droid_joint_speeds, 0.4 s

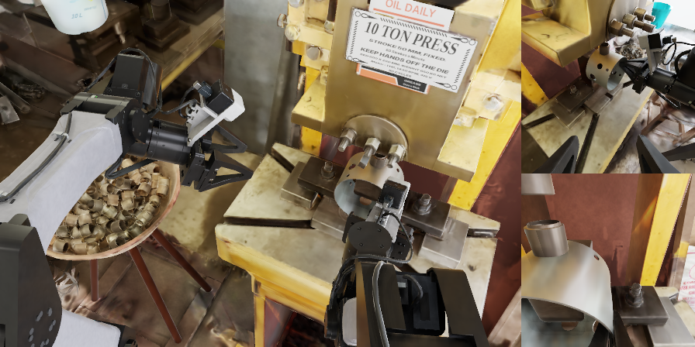R joints 22 101 29 67 24 1, 423 -91 142, 99 -5 -11, -5 -100 2, 4. L joints 17 74 62 -45 59 50, 318 138 250, 51 -74 -44, -81 -59 5, 57. Camera -87 -100 757, 59 30 -76, 45 -89 0

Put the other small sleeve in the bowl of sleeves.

[0.00, -0.01, 0.02, -0.04, 0.00, -0.01, 1.00, -0.08, 0.06, 0.07, 0.02, 0.01, 0.01, 0.37]
